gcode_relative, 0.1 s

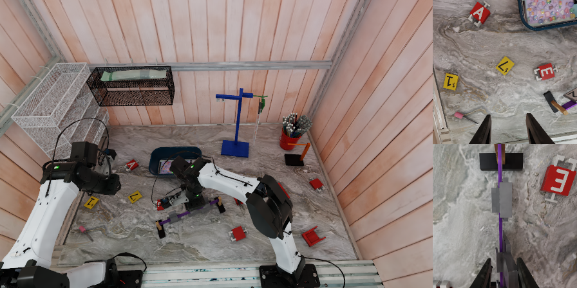R 234 44 95, -9 24 -97, 93 36 0, 27. L 269 304 208, 36 -6 -93, -14 -99 0, 38. Camera -114 -51 893, 64 -2 -77, -3 -100 0

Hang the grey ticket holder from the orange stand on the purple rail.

T1 G91 G1 X0.6 Y-2.0 Z9.5 A0.0 B0.0 C0.0 S27.7
T2 G91 G1 X0.0 Y0.0 Z0.0 A0.0 B0.0 C0.0 S37.9
